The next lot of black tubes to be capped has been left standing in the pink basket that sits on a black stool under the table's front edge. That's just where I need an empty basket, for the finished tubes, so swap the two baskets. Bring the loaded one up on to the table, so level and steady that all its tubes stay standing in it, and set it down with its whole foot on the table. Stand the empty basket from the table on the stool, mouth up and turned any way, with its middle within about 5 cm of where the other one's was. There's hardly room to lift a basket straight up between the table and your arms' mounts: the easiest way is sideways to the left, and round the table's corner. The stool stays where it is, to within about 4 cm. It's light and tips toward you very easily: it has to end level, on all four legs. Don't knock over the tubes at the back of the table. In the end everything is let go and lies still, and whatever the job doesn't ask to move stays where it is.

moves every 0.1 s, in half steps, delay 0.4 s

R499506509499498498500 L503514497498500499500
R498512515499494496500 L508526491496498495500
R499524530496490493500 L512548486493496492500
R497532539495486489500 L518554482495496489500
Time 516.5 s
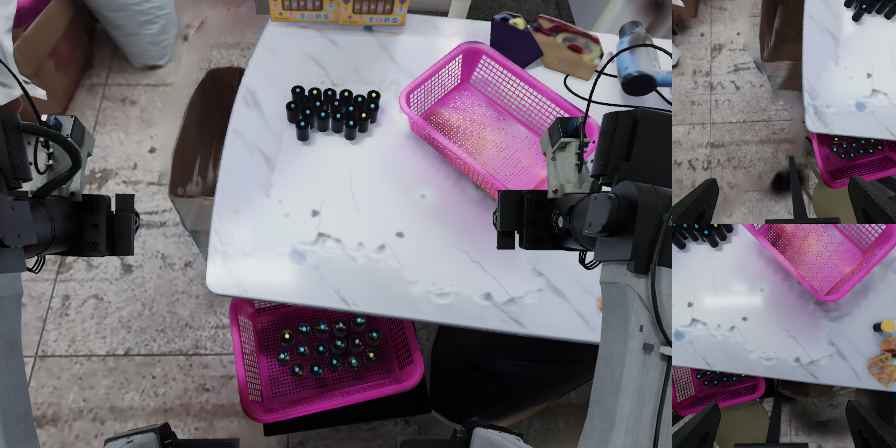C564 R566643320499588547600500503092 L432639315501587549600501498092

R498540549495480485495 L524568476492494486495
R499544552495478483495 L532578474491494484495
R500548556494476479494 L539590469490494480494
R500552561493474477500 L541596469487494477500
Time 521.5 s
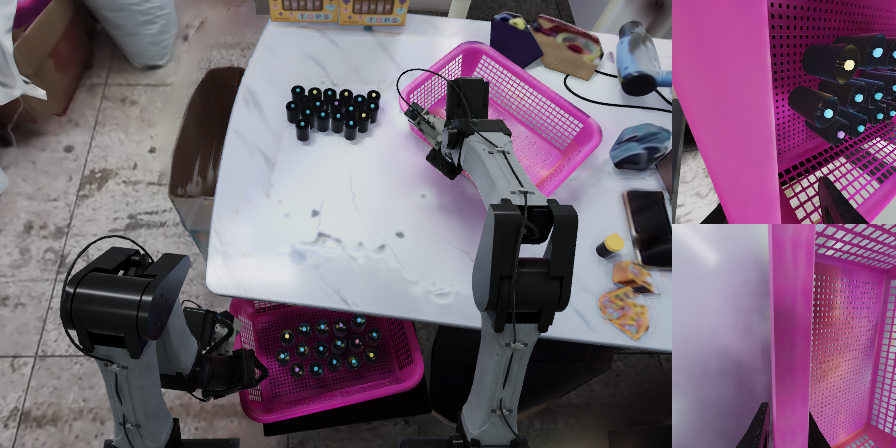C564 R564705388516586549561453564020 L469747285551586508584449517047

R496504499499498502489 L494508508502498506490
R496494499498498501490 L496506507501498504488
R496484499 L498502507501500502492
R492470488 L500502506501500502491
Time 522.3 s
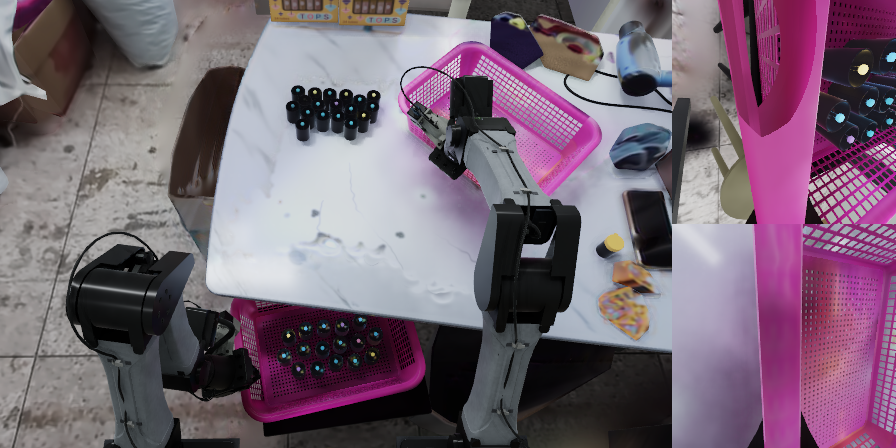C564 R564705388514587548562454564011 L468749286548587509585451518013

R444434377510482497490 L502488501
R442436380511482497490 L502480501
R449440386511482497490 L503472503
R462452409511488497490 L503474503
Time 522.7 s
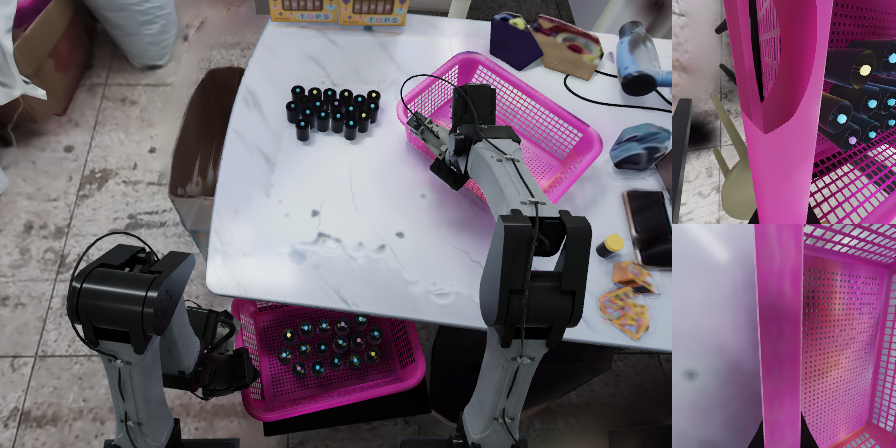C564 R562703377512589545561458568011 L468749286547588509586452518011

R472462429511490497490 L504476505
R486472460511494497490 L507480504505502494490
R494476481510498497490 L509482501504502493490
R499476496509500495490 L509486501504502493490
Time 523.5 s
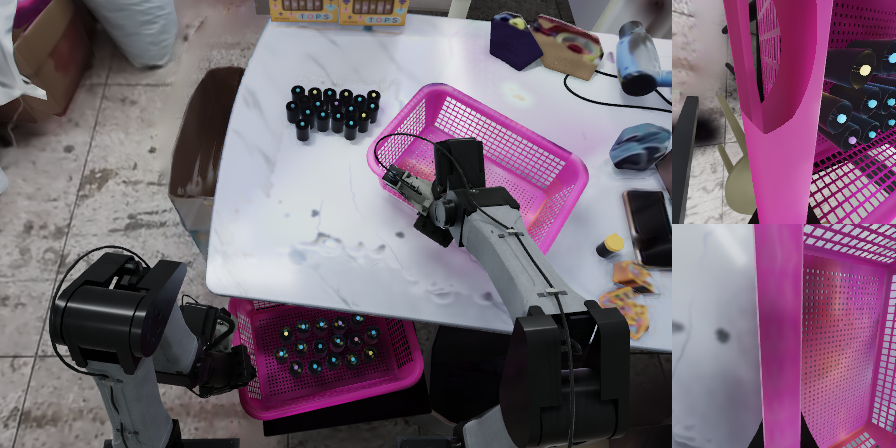C564 R550696351504589546552458575011 L467746287545589508587455519011

R506486500507502496490 L512488498502502493490
R508494498 L510492499500502494490
R506500498 L508496500500502494490
L506498498
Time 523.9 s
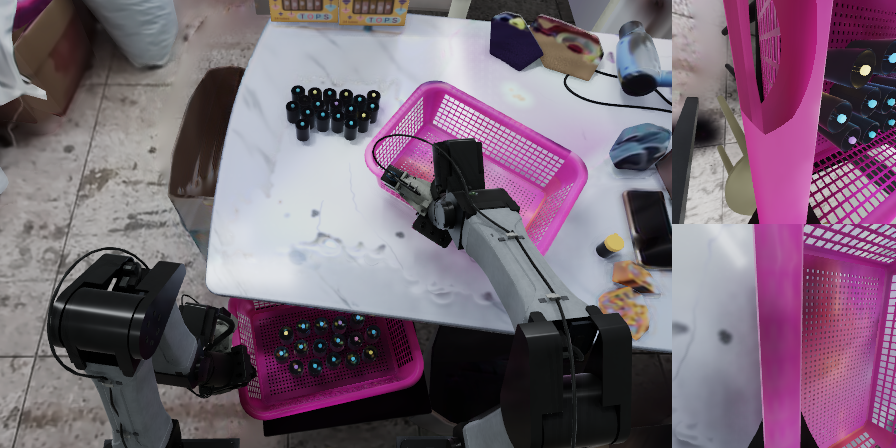C564 R549694350504588548551457574011 L467746287545589509587454519011

L504498501
hold
hold
hold
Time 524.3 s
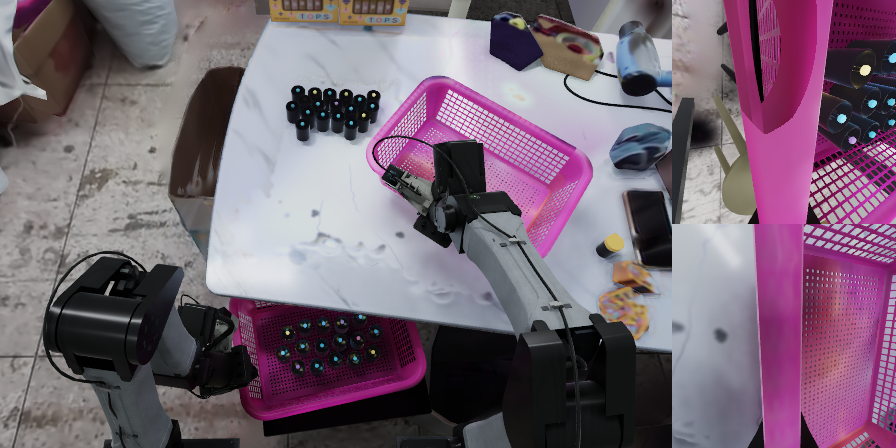C564 R550693350506586550551454573011 L468745286547588509586452518011

hold
R488494483495498506490 L483500493504512501490
R477490465491498511490 L464500484507522502490
R462476443489496518490 L433500481507526502490
R450464432488494522490 L414498486512526505490
R439454416485492527490 L394498501516526504490
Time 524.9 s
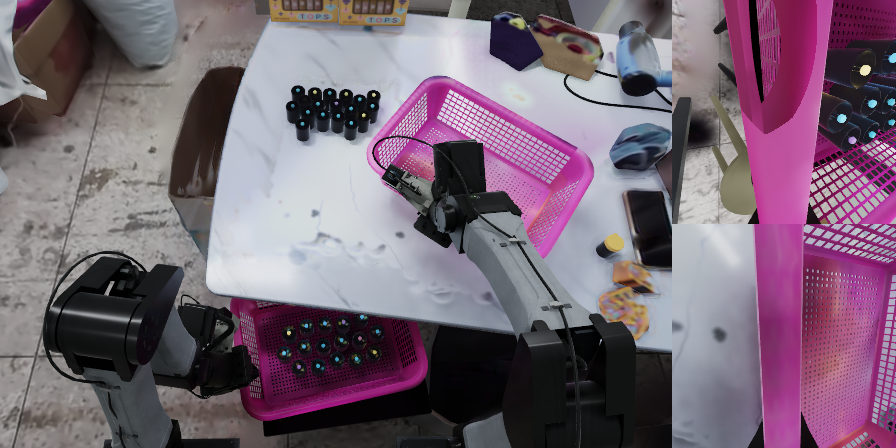C564 R550693350506586550551454573011 L468745286548587509586451517011

R432450408482492531490 L378498510518526505490
R426442401479490534490 L359502510516522505490
R421432399479490536490 L351508497510520505490
R415418398480490537490 L349512483503516503490
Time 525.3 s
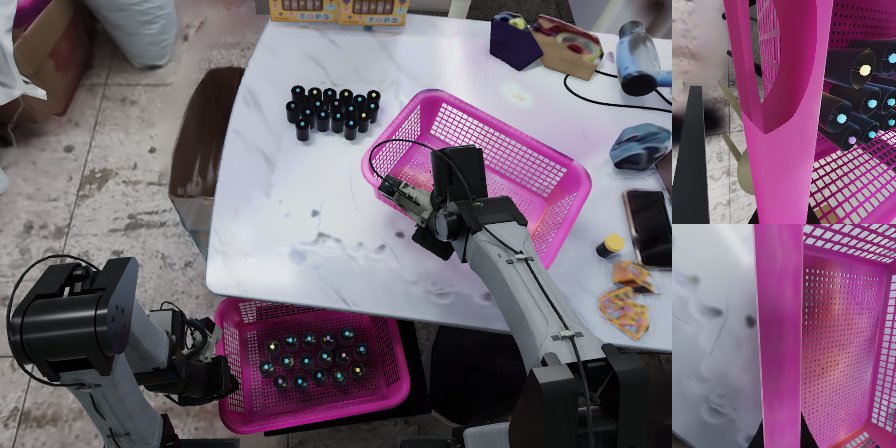C564 R546688340502590544550461577011 L457744281548587503586452516011

R409408400481490541490 L349514477499512502490
R406408397477488542490 L348514475499508502490
R405414393471488542490 L350514475496504501490
R403420394466486540490 L355510471495498497490
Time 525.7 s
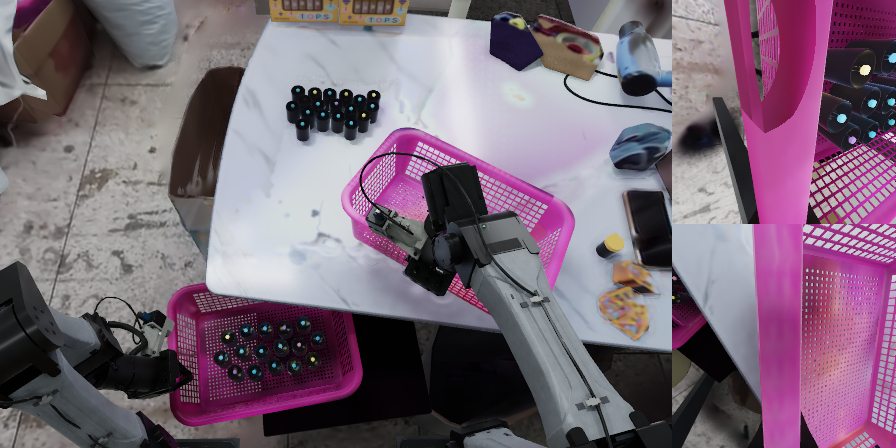C564 R537682319490595529548480585011 L434743284549587509586450515011

R403422394464486540490 L362506471494496495490
R403430396462486539490 L370498473494492494490
R405434395459486538490 L376494477492490494490
R405442401454484535490 L388484482492488494490
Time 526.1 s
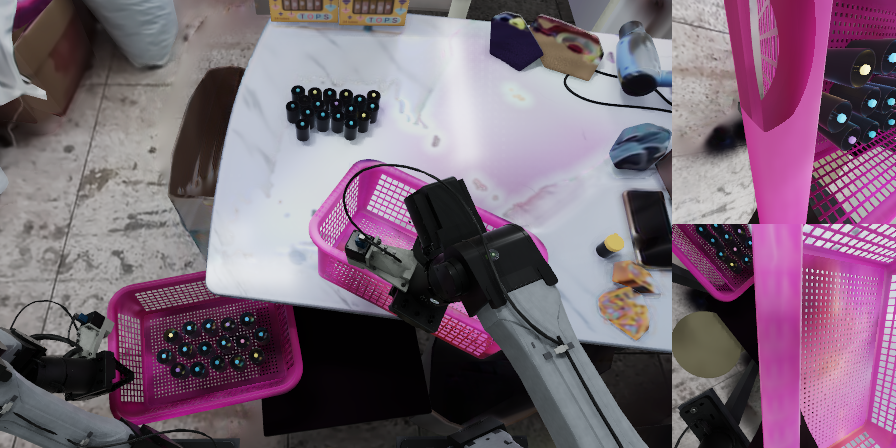C564 R525669300474596514542498591011 L406744284547587513586451517011

R406448405452482534490 L397476483492486494490
R409464415451480530490 L414462486491484492490
R411476420447478526490 L424452492491484492490
R417490433448478522490 L443440499491482492490
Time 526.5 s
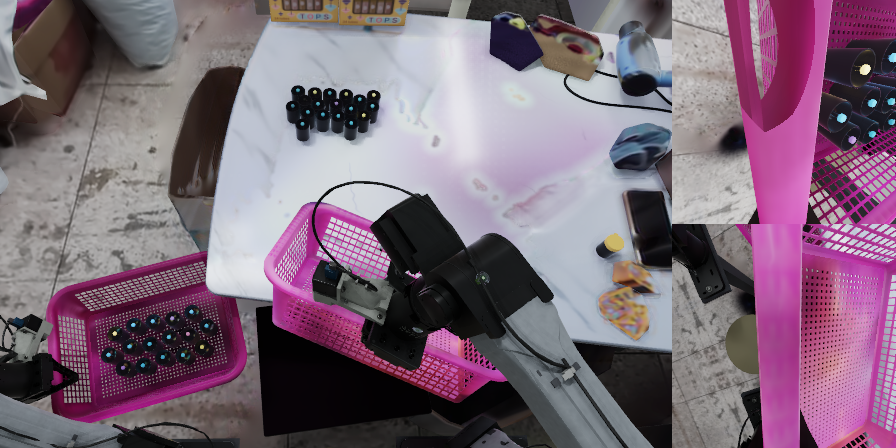C564 R512661283461592494530519593011 L381742284547587517584450522011

R420502445450476521490 L454432506491482492490
R428522461453478518490 L472424513491482492490
R437542471454478514490 L481416518493482492490
R449566490458482506490 L499410525494484494490
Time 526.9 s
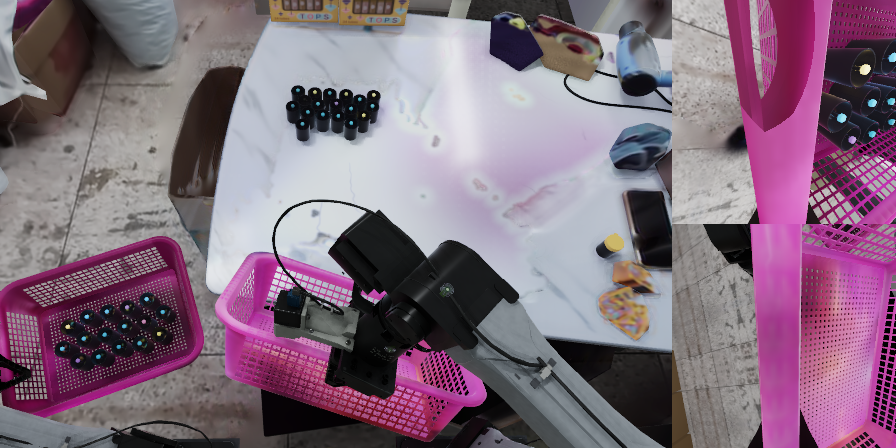C564 R500658270454584472516539591011 L365733284546587520582450529011

R456578505461484503490 L507398531495486497490
R465592523470488499490 L524388543496488499490
R471602534475492495490 L535376554499492502490
R479610542483500491490 L550380562499494504490
